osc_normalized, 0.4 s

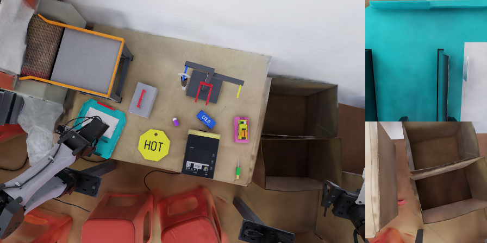R 274 -441 314, 48 1 -88, 2 -100 0, 92. L 180 380 27, 3 26 -97, 99 -13 -1, 31. Camera 290 26 1010, 6 2 -100, 28 -96 0

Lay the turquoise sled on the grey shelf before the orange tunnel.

[0.000, 0.000, 0.000, 0.000, 0.000, 0.000, -1.00, -0.003, 0.004, -0.017, 0.005, 0.028, 0.008, 0.35]
